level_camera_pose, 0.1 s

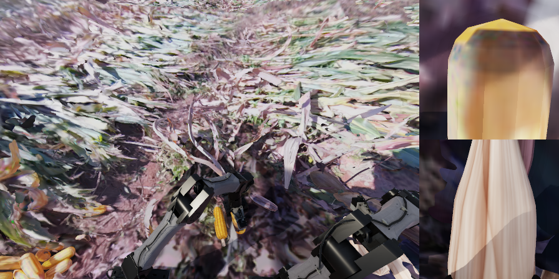R 523 716 223, 10 99 -4, 99 -10 -3, 54. L 119 908 386, 12 95 -27, -97 6 -23, 51. Camera 1023, -1 71 71, 100 1 0
R631679306510599496599490497054 L530727346512595473403506477051

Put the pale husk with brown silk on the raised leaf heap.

R631679306510599496599490497050 L529727346512595472403505477046
